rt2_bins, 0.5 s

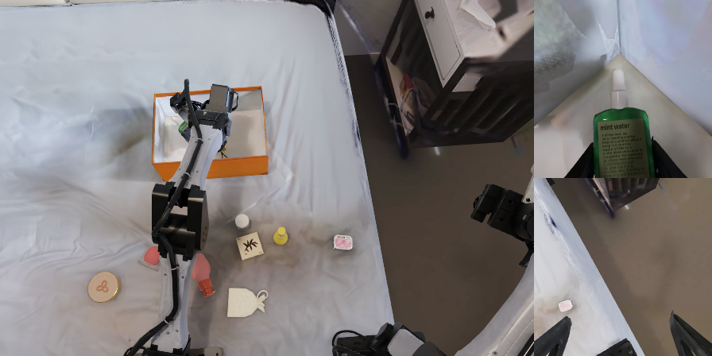R 220 -409 316, 41 -23 -88, -49 -87 0, 92. L 587 194 37, 43 47 -77, 73 -68 -1, 46. Camera 49 26 954, 39 -3 -92, -7 -100 0

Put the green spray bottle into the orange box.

0 128 128 128 128 128 128 0 129 130 119 128 128 128 246
